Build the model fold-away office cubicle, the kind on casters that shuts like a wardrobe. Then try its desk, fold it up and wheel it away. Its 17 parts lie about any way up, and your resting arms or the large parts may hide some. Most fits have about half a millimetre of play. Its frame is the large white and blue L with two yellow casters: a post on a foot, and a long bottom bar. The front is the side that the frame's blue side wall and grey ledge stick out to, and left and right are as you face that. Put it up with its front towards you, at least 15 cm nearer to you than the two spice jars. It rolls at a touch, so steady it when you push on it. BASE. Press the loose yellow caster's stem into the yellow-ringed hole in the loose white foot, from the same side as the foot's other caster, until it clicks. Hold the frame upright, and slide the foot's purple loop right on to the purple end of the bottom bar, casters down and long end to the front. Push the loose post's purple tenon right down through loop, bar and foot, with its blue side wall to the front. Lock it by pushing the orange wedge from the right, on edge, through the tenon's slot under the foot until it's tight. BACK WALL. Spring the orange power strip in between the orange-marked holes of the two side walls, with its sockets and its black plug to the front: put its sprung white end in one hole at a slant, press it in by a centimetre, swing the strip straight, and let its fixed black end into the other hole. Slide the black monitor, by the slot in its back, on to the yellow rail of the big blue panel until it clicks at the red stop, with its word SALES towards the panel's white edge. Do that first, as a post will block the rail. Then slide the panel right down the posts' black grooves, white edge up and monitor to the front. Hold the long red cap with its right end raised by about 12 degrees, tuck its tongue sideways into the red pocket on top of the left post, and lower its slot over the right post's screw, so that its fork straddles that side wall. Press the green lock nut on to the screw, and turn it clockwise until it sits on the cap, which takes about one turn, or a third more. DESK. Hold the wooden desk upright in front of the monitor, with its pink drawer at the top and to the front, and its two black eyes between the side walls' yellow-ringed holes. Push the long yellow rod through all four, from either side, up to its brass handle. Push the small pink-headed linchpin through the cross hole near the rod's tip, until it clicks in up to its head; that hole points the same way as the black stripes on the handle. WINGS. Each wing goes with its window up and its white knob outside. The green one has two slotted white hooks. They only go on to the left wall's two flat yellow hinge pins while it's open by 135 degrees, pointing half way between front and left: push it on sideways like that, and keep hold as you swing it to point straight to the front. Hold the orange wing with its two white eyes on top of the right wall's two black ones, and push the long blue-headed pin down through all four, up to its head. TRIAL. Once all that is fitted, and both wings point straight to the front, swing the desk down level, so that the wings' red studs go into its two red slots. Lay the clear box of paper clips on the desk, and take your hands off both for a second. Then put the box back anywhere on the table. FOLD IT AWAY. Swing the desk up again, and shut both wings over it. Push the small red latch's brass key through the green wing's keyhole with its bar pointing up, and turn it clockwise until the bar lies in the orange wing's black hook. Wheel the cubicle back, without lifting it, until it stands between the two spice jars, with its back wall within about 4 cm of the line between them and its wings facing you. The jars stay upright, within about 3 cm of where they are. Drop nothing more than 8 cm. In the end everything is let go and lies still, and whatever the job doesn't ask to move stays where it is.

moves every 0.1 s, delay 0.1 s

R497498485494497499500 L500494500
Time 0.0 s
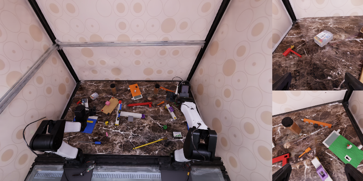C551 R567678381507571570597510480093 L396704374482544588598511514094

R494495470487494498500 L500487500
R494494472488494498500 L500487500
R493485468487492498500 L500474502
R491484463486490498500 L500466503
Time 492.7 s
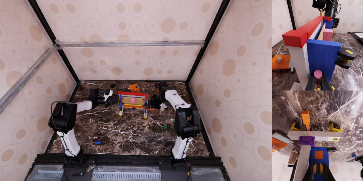C551 R519693368447584509489504401014 L463683373599514508508499400011

L501515500
L500514501497499501490
L500512501497499501490
L500511501
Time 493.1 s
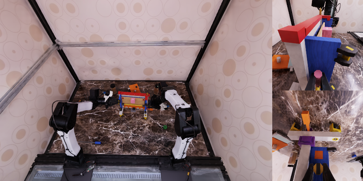C551 R519693368447584509489504401014 L463684372599514508508499400011

L500511501497499501490
L500511501497499501490
L500510501
L500506501
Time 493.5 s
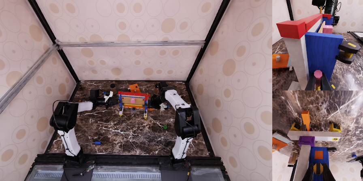C551 R519693368447584509489504401014 L463686372599514508508497400011

L500503501
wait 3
L500501500
L500503501
L500505501498499501490
L500508501497499501490
L499510500496498502490
L499512500495498502490
L499514500495498503490
L499516499494498503490
L499517499493497503490
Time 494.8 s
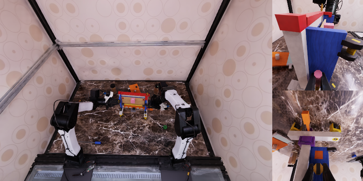C551 R519693368447584509489504401014 L463687373599514508509496400011

L499518499493497503490
L499518499493497503490
L499518499493497503490
L499518499493497503490
L499518499493497503490
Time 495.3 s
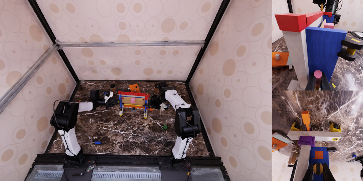C551 R519693368447584509489504401014 L463687373599514508509497400011

L499513499494498502490
L499510500496499502490
L500507500497499501490
L500504500498500501490
L500503500
L500500500499500500490
L501497500501501500490
L501498500
L501498500
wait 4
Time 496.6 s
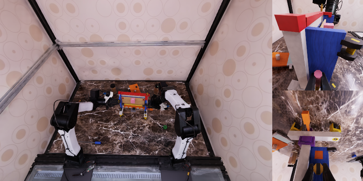C551 R519693368447584509489504401014 L463687373599514508509497400011

hold
hold
hold
hold
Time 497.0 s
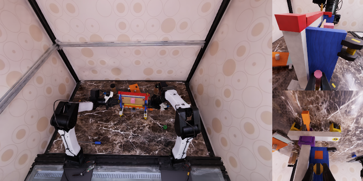C551 R519693368447584509489504401014 L463687373599514508509496400011

hold
L500498500
L500497500
L500496500
L500495501
L500495501
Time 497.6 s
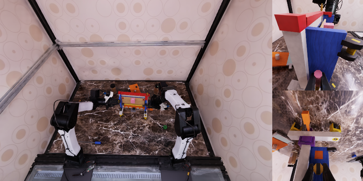C551 R519693368447584509489504401014 L463687373599515508509496400011

L500494501
L500493501
L500492501
L500492501
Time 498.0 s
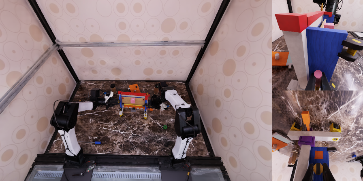C551 R519693368447584509489504401014 L463687373599515508509495400011

L500493501
L500492501
L500493501
L500493501
L500493500
L500493501
L500493500
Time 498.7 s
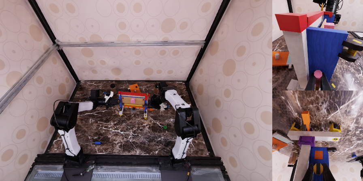C551 R519693368447584509489504401014 L463687373598515508509495401011

L500493500
L500493500
L500494500
L500494499
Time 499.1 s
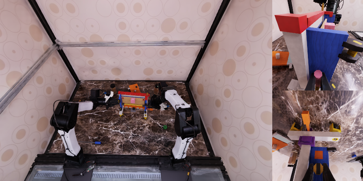C551 R519693368447584509489504401014 L463687373598516509509496401011

L500494500
L500495500
L500500500500500500490
L500500500
hold
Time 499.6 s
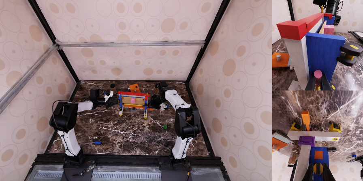C551 R519693368447584509489504401014 L463685373598515509509497400011

hold
hold
L500502500
L500503500
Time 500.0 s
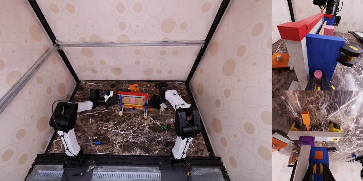C551 R519693368447584509489504401014 L463685373598515509509497400011

L500501500500500500490
L500500500
L500499500
L500497500
L500499500
L499502500
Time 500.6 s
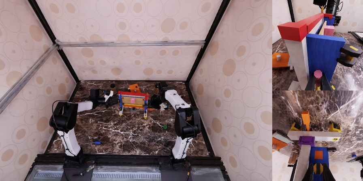C551 R519693368447584509489504401014 L463685373598515509509497401011

L499504500
L499505500
L499507500
L499509500
L499509500
L499509500
L499509500
L499509500
L499509499
L500510499
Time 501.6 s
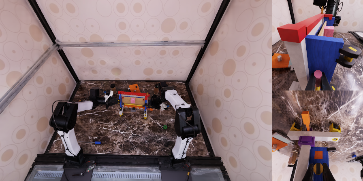C551 R519693368447584509489504401014 L463685373598515509509499400011

L500509498
L500509498497500501490
L499509498496500501490
L499507498496500501490
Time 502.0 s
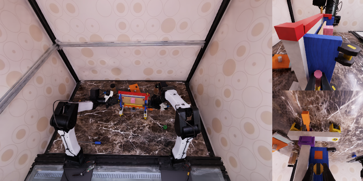C551 R519693368447584509489504401014 L463686373599514509509500400011

L500505498497500501490
L500503498
L500502498
hold
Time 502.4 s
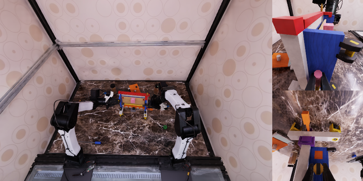C551 R519693368447584509489504401014 L463687373598515508509498400011

hold
L499504499497499500490
L499508499496498501490
L499513499494498502490
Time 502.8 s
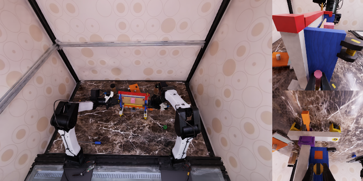C551 R519693368447584509489504401014 L463687373598515509509498400011

L499517499492497503490
L498521499491496504490
L497526498489496504490
L497529498488495505490
L497532497486495505490
L497534496485495506490
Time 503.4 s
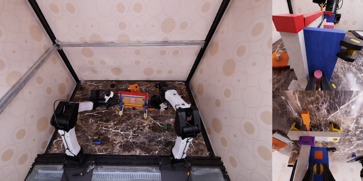C551 R519693368447584509489504401014 L463687373598515509509498400011

L496536496485494506490
L496536496485494506490
L496536496485494506490
L496536496484494506490
